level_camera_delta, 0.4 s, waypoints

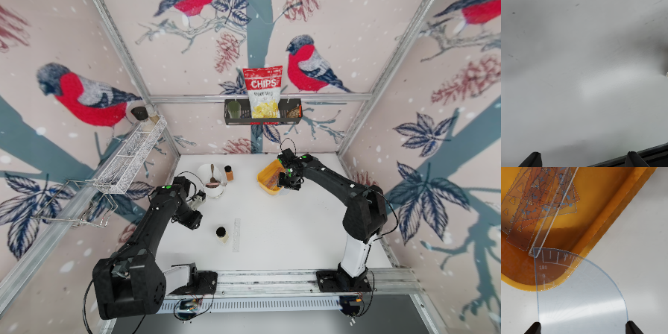R 174 670 440, -5 97 23, 98 9 -15, 55. L -262 671 255, 0 100 -1, 91 0 -41, 54. Camera 798, -1 76 65, 100 1 0

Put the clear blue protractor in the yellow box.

R451530596500552523459 L500500500500500500501
